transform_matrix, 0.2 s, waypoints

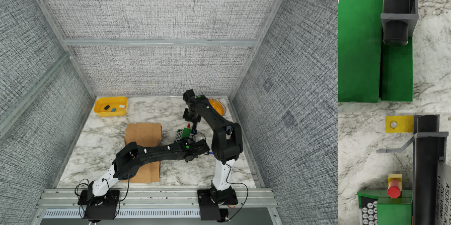R 404 -196 143, 25 -5 -97, -30 -95 -3, 25. L 251 -182 83, 59 -18 -79, -29 -96 0, 32. Camera -125 -52 873, 63 -1 -78, 0 -100 0
right matrix: 0.919 -0.301 0.255 0.404 -0.299 -0.953 -0.047 -0.196 0.257 -0.033 -0.966 0.143; gripper: 0.025
left matrix: 0.758 -0.285 0.587 0.251 -0.224 -0.958 -0.177 -0.182 0.613 0.003 -0.790 0.083; gripper: 0.032

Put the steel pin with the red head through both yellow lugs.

right matrix: 0.918 -0.302 0.256 0.407 -0.294 -0.953 -0.073 -0.193 0.266 -0.009 -0.964 0.130; gripper: 0.026
left matrix: 0.759 -0.286 0.585 0.251 -0.224 -0.958 -0.178 -0.182 0.612 0.004 -0.791 0.083
